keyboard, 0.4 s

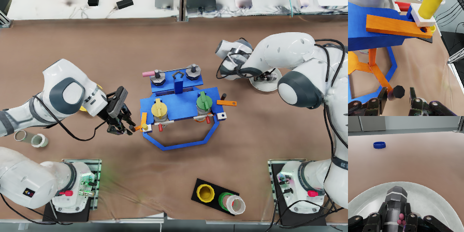R 504 910 547, 87 44 -23, -26 1 -97, 30. L -198 730 199, 52 78 -35, -18 -30 -94, 36. Camera 934, -2 94 33, 100 2 0

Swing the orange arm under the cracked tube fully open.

-
